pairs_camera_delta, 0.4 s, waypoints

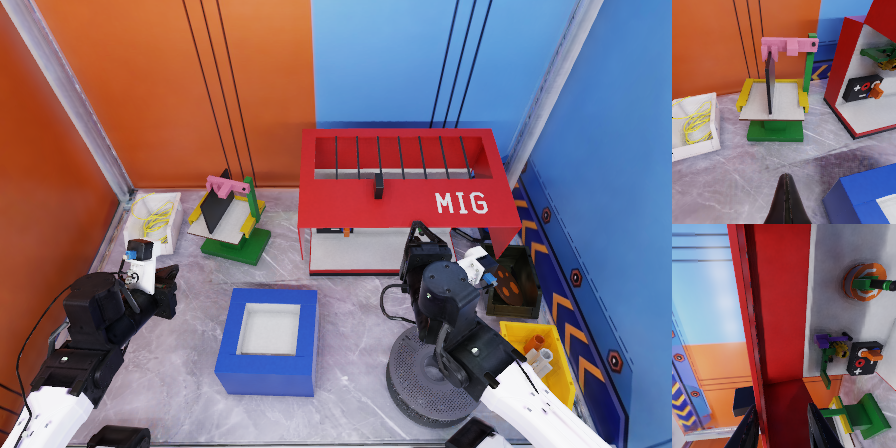R 140 18 685, -2 -71 71, -2 71 71, 36. L -312 90 756, 24 -47 85, 97 20 -16, 0. Camera 873, 0 -65 -76

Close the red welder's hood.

R: position x=-1 y=+58 z=+53 rotation rx=-5.7 ry=+0.4 rz=-0.3 grip=-1 | L: position x=+0 y=+0 z=+0
